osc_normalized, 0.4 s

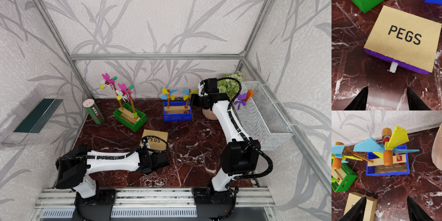R 439 -229 272, 62 27 -74, 1 -94 -34, 59. L 190 39 101, 62 10 -78, 19 -98 3, 54. Camera -134 -61 878, 65 0 -76, -1 -100 0

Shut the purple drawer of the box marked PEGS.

done
